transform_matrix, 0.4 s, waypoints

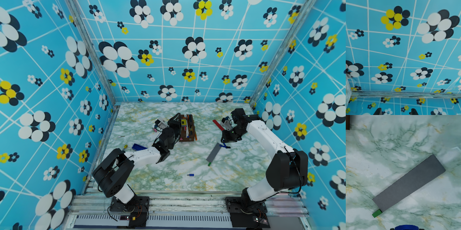R 310 -227 134, 12 28 -95, 21 -95 -25, 21. L 391 46 265, 96 -29 5, -2 9 100, 27. Camera -118 69 883, 64 1 -77, 1 -100 -1
right matrix: 0.970 0.211 0.124 0.310 0.171 -0.946 0.276 -0.227 0.176 -0.246 -0.953 0.134; gripper: 0.021
left matrix: 0.295 -0.022 0.955 0.391 0.952 0.094 -0.292 0.046 -0.084 0.995 0.049 0.265; gripper: 0.027

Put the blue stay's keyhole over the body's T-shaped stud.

right matrix: 0.889 0.283 0.359 0.367 0.113 -0.897 0.426 -0.196 0.443 -0.339 -0.830 0.197; gripper: 0.016
left matrix: 0.281 -0.029 0.959 0.395 0.956 0.091 -0.277 0.033 -0.079 0.995 0.053 0.267; gripper: 0.028
